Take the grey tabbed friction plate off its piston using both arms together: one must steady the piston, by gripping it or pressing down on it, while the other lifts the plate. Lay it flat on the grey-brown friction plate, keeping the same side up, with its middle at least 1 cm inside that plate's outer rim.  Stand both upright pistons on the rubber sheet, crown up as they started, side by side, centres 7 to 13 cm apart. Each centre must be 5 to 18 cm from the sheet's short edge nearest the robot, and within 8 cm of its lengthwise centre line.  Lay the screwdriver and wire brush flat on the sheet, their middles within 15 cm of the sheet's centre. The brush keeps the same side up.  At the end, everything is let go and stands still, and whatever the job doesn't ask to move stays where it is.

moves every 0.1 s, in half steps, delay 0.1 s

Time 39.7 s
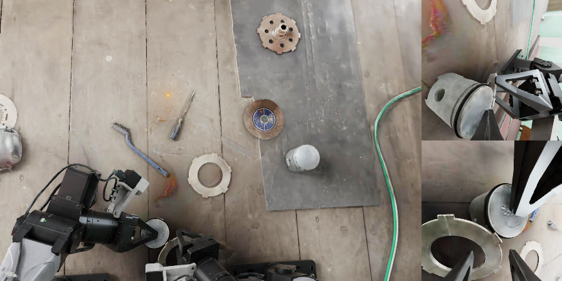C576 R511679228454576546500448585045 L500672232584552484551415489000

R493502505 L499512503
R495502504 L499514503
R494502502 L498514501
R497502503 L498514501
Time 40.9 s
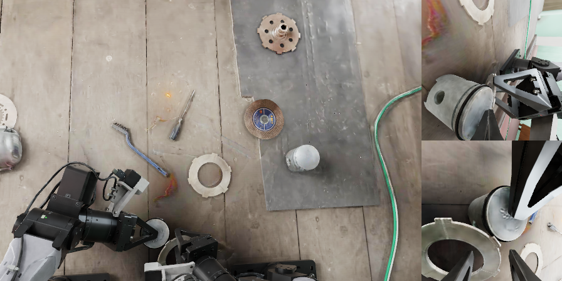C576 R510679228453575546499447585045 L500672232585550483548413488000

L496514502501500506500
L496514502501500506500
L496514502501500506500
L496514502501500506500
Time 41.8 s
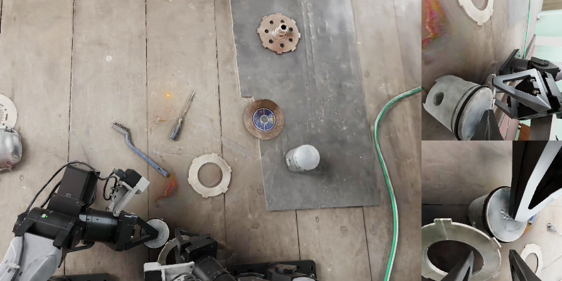C576 R510679229453575546499447585044 L500672232586549483547413488000

R500500500500500500494 L494514501501500508500
R500500500500500500494 L494516501501500508500
R500500500500500500494 L494516501499500509500
R500500500500500500494 L494516501499500509500
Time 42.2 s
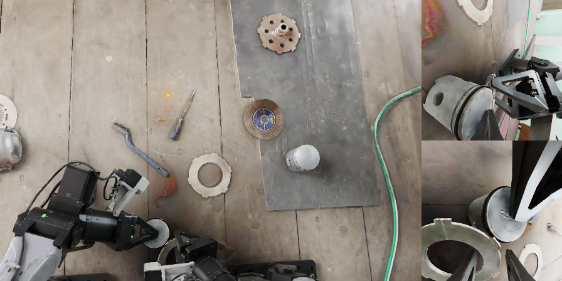C576 R510679229453575546499447585037 L500672232586549483547413488000

R500500500500500500494 L494516501499498509500
R500500500500500500494 L494514501499498509500
R500500500500500500494 L494514501499498509500
R500500500500500500494 L494514501499498509500
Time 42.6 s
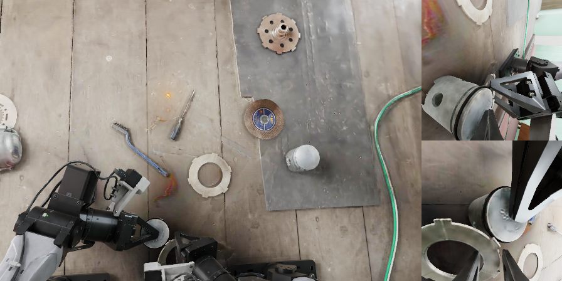C576 R510679229453575546499447585028 L500672232586548483547412488000

R500498500500500500494 L494514501499498509500
R501498497500500500494 L494514501499498509500
R503492497500500500494 L494514501499498509500
R504486494500500500494 L494514501499498509500
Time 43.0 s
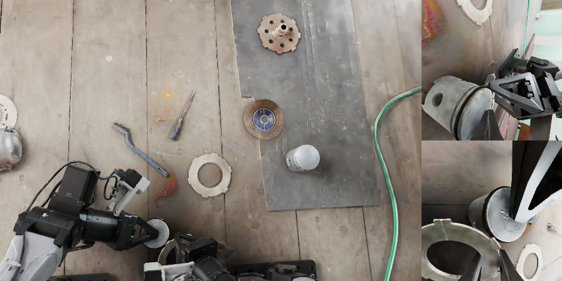C576 R510679229453575546499447585021 L500672232586548483547412488000

R508478492500500500495 L494514501499498509500
R511468491500500500495 L494514501499498509500
R509454490501502502507 L494514501499498509500
R505442491 L494514501499498509500
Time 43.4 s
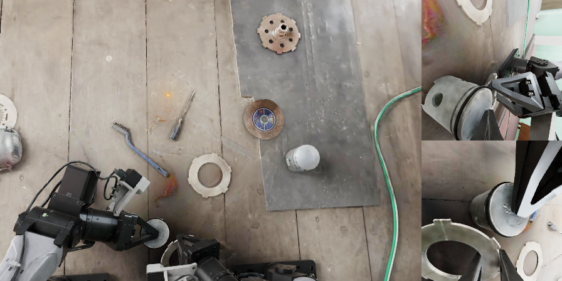C576 R512679228454576545497448585021 L500672232586548483547412488000

R505432496 L494514501499498509500
R509428501501506502500 L494514501499498509500
R521436513496510500500 L494514501499498509500
R528444525490514498500 L494514501499498509500
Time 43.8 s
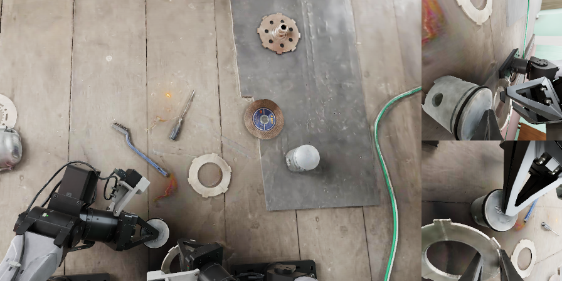C576 R512671226452576544497449586021 L500672232586548483547412488000

R542462543479520496500 L492512501499498509500
R549476549471520493500 L492510501499498509500
R551488552464518492500 L491498499499498509500
R544496546460514493500 L489488500499498509500
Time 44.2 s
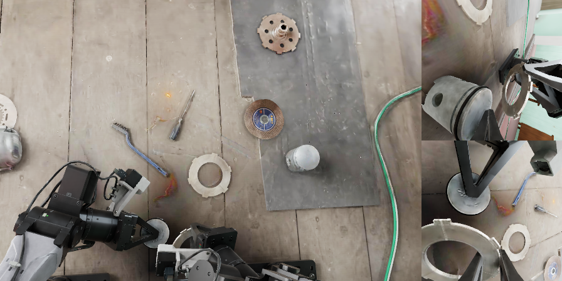C576 R517668234460580545510455589021 L500672232586548483547412488000

R522494521471502497500 L490488502501498508500
R514500518468500496500 L487470506501498506500
R516502526465502495500 L485454506501498506500
R525500552465516493500 L474440520500490504500
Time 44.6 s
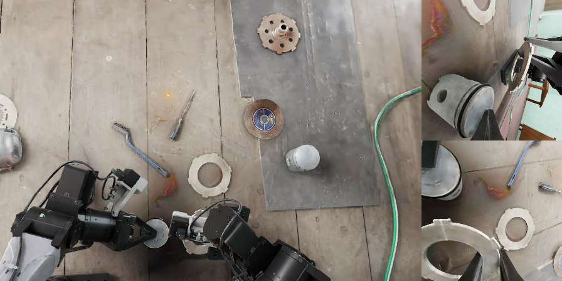C576 R526670244470589534521472594021 L499672233584551484550414488000

R523504558466520491500 L466428528500486500500
R514508548467516490500 L456434539499478498500
R513506546470518491500 L448440542497474497500
R510500537475516493500 L456450534496476495500
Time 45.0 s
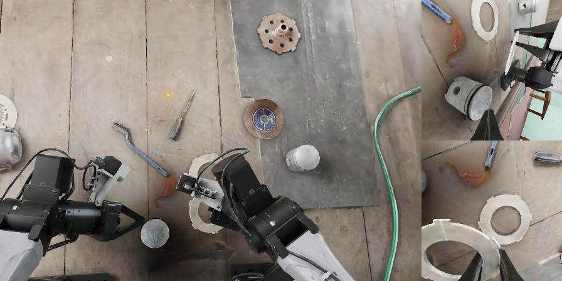C576 R531674255481596521534486593021 L492666240584555495554416492000

R509504535477516492500 L457454536496474495500
R509506535478518490500 L455456541496474495500
R511508535476520489500 L454456546496472495500
R511512536477524488500 L452454551496470495500
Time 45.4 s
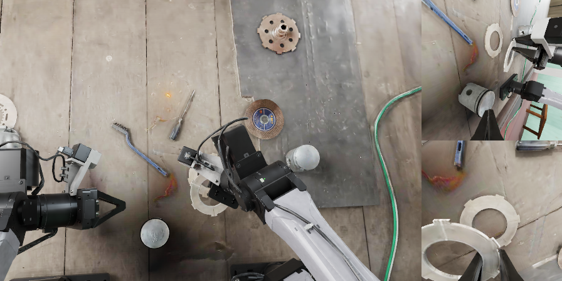C576 R532677264487598513542493591021 L483662248583556509556417502000

R513514536478526485500 L451454554496470495500
R513516531479526483500 L453454553495470493500
R515516524481522482500 L452454555495466493500
R519518518484520483500 L450454556494464492500
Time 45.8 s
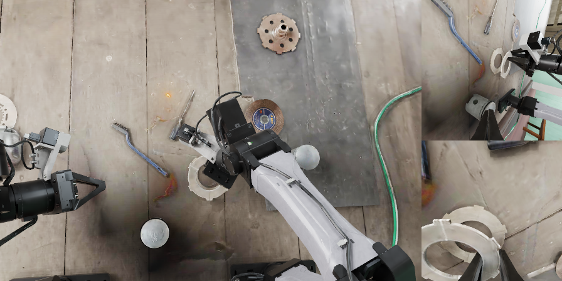C576 R532681271491599507550498587021 L474659256579557522556418508000

R520516511485518485500 L451454558495464493500
R519516503487514486500 L446454567498464494500
R514516498491510489500 L444454572500462496500
R512512497493508490500 L444454572502464495500
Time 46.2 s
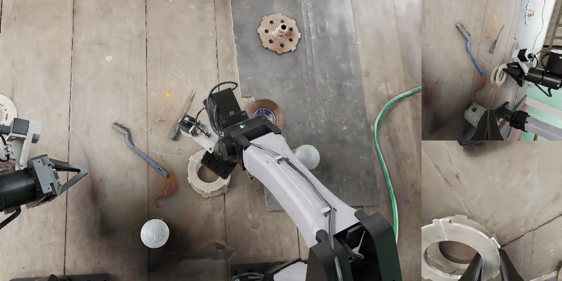C576 R533686274496600502556501583021 L465656264574558535553418523000

R510512498494506492500 L441452575502462495500
R510516498494506492500 L438450579502460495500
R509516496495506493500 L439452576503462497500
R508512494495504493500 L438450579505462496500
